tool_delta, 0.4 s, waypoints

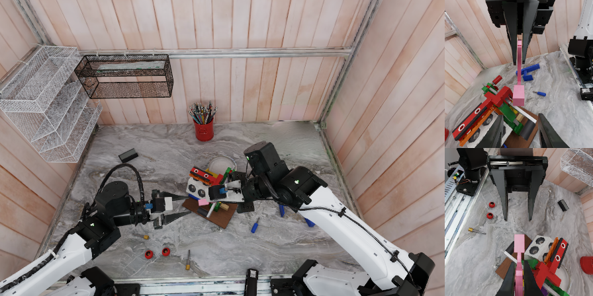R -16 586 302, -79 61 9, -16 -35 92, 7. L -108 622 298, 96 18 23, 16 34 -93, 37. Camera 858, 0 77 63, 100 1 0

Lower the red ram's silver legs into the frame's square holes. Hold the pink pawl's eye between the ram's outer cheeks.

R502499498500501500493 L503491524503503502501
